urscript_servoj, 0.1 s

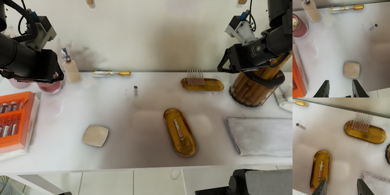R joints -11 76 83 -68 -16 -17, 307 -244 255, 51 18 -84, 19 -98 -9, 44. L joints 11 75 85 -71 15 20, 300 244 266, 50 -17 -85, -23 -97 6, 34. Camera -45 57 558, 64 -11 -76, -13 -99 4
servoj([-0.1980, 1.3209, 1.4409, -1.1891, -0.2740, -0.2888]) # right
rq_move(132) # right
servoj([0.1913, 1.3160, 1.4876, -1.2465, 0.2661, 0.3430]) # left
rq_move(160) # left

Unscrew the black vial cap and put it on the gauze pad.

servoj([-0.1691, 1.3193, 1.3391, -1.0619, -0.4049, -0.3789]) # right
rq_move(133) # right
servoj([0.1765, 1.3259, 1.4125, -1.1448, 0.4078, 0.4460]) # left
rq_move(161) # left
